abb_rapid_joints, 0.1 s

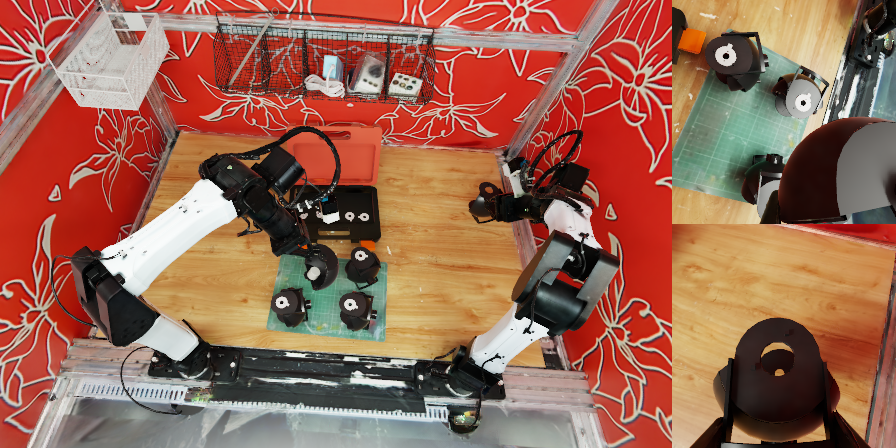R joints -27 101 75 -34 -32 -37, 419 -419 150, 62 27 -73, 34 -94 -6, 59. L joints -38 86 86 -75 28 25, 192 54 240, -11 -51 -85, -91 -30 29, 5. Camera -153 -9 897, 54 1 -84, 6 -100 2
T_ROB_R: MoveAbsJ [-26.6,100.6,75.2,-34.2,-32.3,-36.9], vmax, fine, tool0;
T_ROB_R: g_MoveTo 58.8;
T_ROB_L: MoveAbsJ [-38.4,85.8,86.4,-74.8,27.5,25.1], vmax, fine, tool0;
T_ROB_L: g_MoveTo 5.2;

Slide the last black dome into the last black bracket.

T_ROB_R: MoveAbsJ [-26.0,92.8,68.8,-46.5,-46.8,-55.1], vmax, fine, tool0;
T_ROB_R: g_MoveTo 47.9;
T_ROB_L: MoveAbsJ [-38.5,86.2,85.9,-76.0,28.0,24.8], vmax, fine, tool0;
T_ROB_L: g_MoveTo 0.0;
